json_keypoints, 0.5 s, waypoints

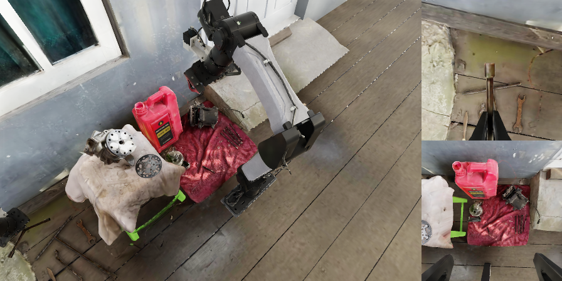R 279 -337 528, 50 3 -87, 3 -100 -1, 92. L 443 378 192, 37 8 -93, 19 -98 -1, 7. Camera -120 -17 1014, 39 -34 -85, -66 -75 -1
{"right": {"points": [219.6, -339.5, 631.6, 277.4, -280.5, 528.1, 281.1, -392.5, 527.0]}, "left": {"points": [398.8, 368.6, 302.6, 445.9, 364.4, 191.5, 440.7, 391.3, 191.6]}}

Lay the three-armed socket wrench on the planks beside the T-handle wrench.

{"right": {"points": [219.6, -339.5, 631.7, 277.4, -280.5, 528.3, 281.1, -392.4, 527.1]}, "left": {"points": [436.1, 386.8, 264.7, 493.4, 394.0, 159.0, 487.6, 413.1, 159.1]}}
